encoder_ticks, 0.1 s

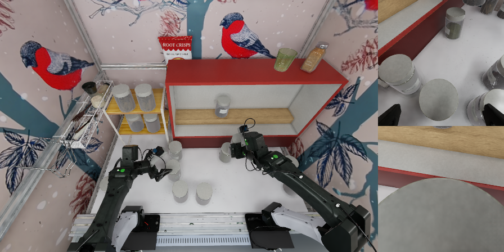R joints 29 62 51 -30 15 11, 307 -186 221, 76 12 -64, 18 -98 3, 80. L joints -1 51 37 -36 48 40, 226 179 193, 43 -74 -51, -86 -51 1, 92. Camera -123 66 883, 65 0 -76, -1 -100 0
2377,2756,2631,1701,2218,2172,80,2041,2623,2472,1639,2592,2504,92

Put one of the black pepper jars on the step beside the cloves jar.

2307,2826,2707,1733,2153,2129,74,2041,2623,2472,1639,2592,2504,92
